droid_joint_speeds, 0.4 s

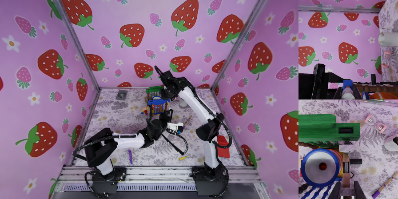R joints 34 121 135 -77 11 22, 426 -56 260, 50 9 -86, 16 -99 -1, 18. L joints -60 94 48 47 -26 91, 298 -76 254, 82 -58 0, 0 0 -100, 15. Camera -124 55 882, 64 0 -77, 0 -100 -1

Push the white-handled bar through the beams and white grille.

[0.00, 0.00, 0.00, 0.00, 0.00, 0.00, 1.00, 0.06, 0.02, 0.03, -0.01, 0.06, 0.00, 1.00]
